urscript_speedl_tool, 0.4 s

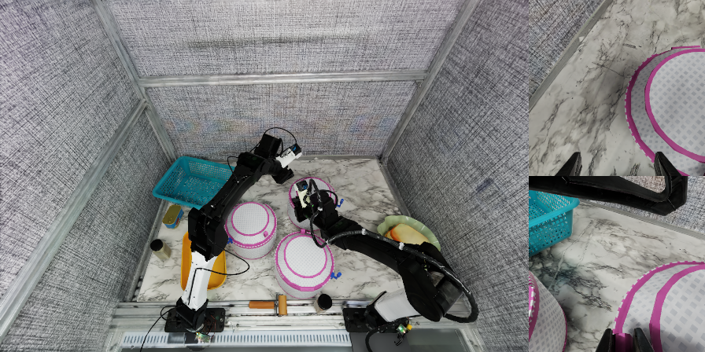R 108 730 487, -44 44 79, 87 -1 49, 13. L 76 664 584, 56 70 45, 51 14 -85, 52. Camera 903, -2 77 64, 100 2 0

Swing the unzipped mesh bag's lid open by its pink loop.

speedl(in_tool([0.001, -0.001, -0.001, 0.00, 0.00, 0.00]), a=5) # right
rq_move(255) # right
speedl(in_tool([0.000, 0.000, 0.000, 0.00, 0.00, 0.00]), a=5) # left
rq_move(108) # left
